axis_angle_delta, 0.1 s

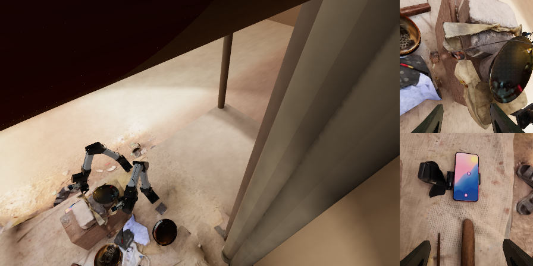R 437 -236 140, 53 2 -85, -1 -100 -3, 87. L 245 279 377, 56 -48 -68, -17 -86 48, 59. Camera 201 1102 1818, -47 -48 -74, -72 70 0

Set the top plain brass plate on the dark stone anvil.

done
